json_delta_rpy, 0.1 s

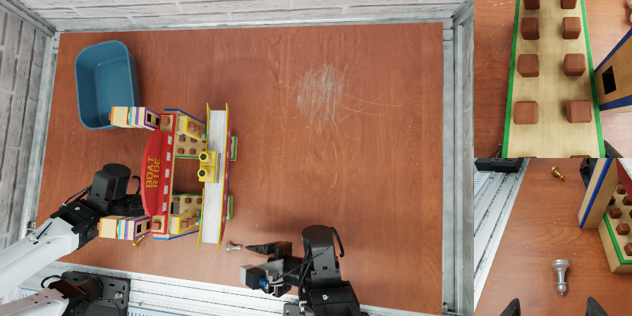R 136 -121 67, -4 89 -45, 100 3 -1, 51. L 240 85 23, 2 -70 -72, -100 -5 2, 63. Camera 318 -181 696, 9 17 -98, 7 -98 -17

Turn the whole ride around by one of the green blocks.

{"right": {"grip": 0.55}, "left": {"position": {"x": 1.1, "y": -3.6, "z": 0.4}, "rotation": {"roll": 0.0, "pitch": -0.1, "yaw": 1.6}, "grip": 0.24}}
